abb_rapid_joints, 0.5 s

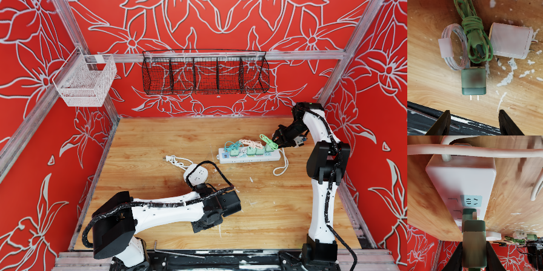R joints -4 140 132 -87 -32 79, 462 -259 106, 0 53 -85, -100 -7 -4, 25. L joints -66 91 62 -61 -12 -88, 127 69 84, 19 8 -98, 34 -94 -1, 56. Camera -134 63 880, 65 1 -76, -1 -100 -1
T_ROB_R: MoveAbsJ [-4.1,140.1,132.5,-86.6,-31.7,78.7], vmax, fine, tool0;
T_ROB_R: g_MoveTo 25.5;
T_ROB_L: MoveAbsJ [-65.7,91.0,61.9,-61.2,-11.5,-88.0], vmax, fine, tool0;
T_ROB_L: g_MoveTo 56.4;

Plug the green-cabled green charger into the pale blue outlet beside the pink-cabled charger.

T_ROB_R: MoveAbsJ [-5.4,140.5,131.7,-84.6,-33.2,77.5], vmax, fine, tool0;
T_ROB_R: g_MoveTo 0.0;
T_ROB_L: g_MoveTo 57.3;
